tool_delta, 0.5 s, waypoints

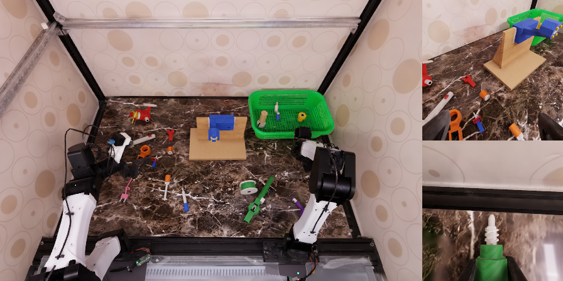R 473 893 432, 70 71 3, 3 0 -100, 27. L -260 690 385, 62 36 69, 75 -1 -66, 90. Camera 912, 0 85 53, 100 0 0

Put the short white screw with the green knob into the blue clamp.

R504484447512495495473 L500500500500500500499
